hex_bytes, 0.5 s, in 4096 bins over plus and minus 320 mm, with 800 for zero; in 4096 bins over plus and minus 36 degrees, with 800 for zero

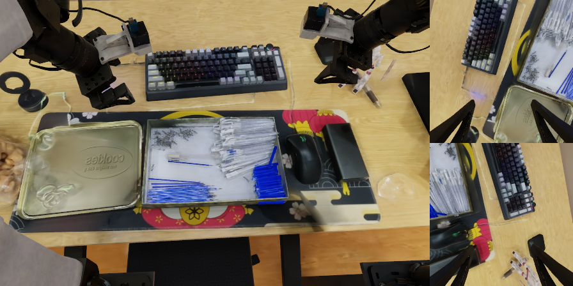R 235 405 415, -39 88 27, 17 -22 96, 93. L -181 417 361, 32 89 32, 40 19 -90, 93. Camera 575, 2 88 47, 100 -2 0

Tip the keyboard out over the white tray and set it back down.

7FD7FF7FE800800800017800800800800800800029
